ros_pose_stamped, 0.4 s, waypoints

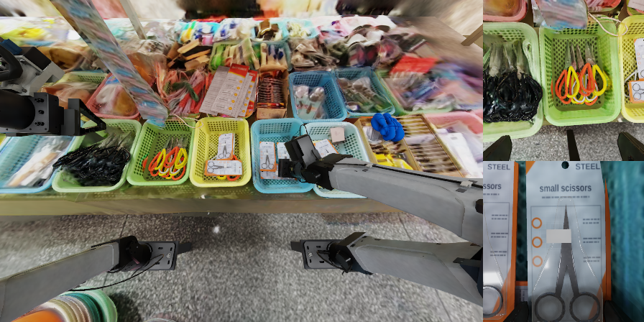R 298 -198 43, 46 1 -89, -4 -100 -3, 64. L 277 353 328, 47 -2 -88, -2 -100 2, 92. Camera 54 -11 575, 46 0 -89, -1 -100 -1
right_pose: {position: {x: 0.2982, y: -0.1981, z: 0.0429}, orientation: {x: -0.971, y: 0.021, z: -0.236, w: 0.009}}
right_gripper: {position: 0.0635}
left_pose: {position: {x: 0.2768, y: 0.3525, z: 0.3284}, orientation: {x: 0.971, y: -0.007, z: 0.240, w: 0.010}}
left_gripper: {position: 0.0922}

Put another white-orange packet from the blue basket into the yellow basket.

right_pose: {position: {x: 0.3009, y: -0.1882, z: 0.1013}, orientation: {x: -0.944, y: 0.032, z: -0.324, w: 0.050}}
right_gripper: {position: 0.0574}
left_pose: {position: {x: 0.2769, y: 0.3525, z: 0.3287}, orientation: {x: 0.971, y: -0.007, z: 0.241, w: 0.010}}
